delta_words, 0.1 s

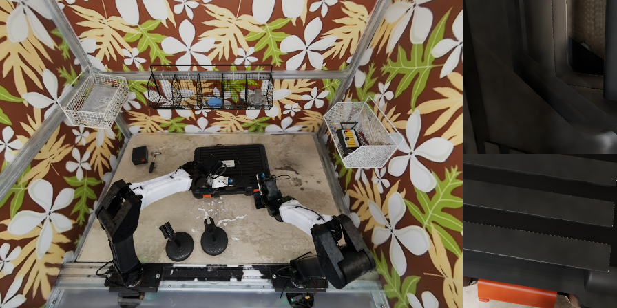R 124 837 412, -12 81 58, 98 -1 21, 41. L -103 800 464, 11 89 44, -2 45 -89, 0. Camera 889, -1 79 62, 100 2 0

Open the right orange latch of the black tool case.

R left 10 up 9 away 16 tipaway 2 ccw 3 tipleft 1 close 1 L left 11 down 23 near 15 tipnear 4 tipleft 3 open 1
